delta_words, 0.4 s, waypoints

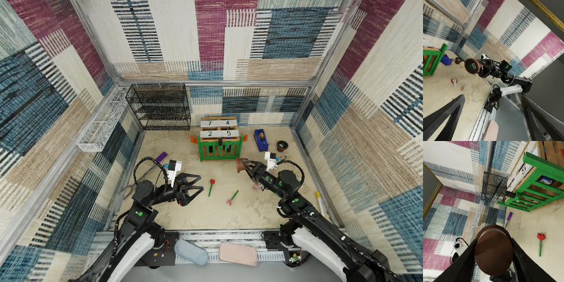R 137 626 378, -72 3 69, 20 96 17, 53. L -62 575 266, 96 -8 27, 16 -63 -76, 93. Camera 897, -2 77 64, 100 2 0

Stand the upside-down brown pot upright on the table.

R left 52 up 51 near 56 tipaway 4 cw 2 tipleft 21 close 41 L right 0
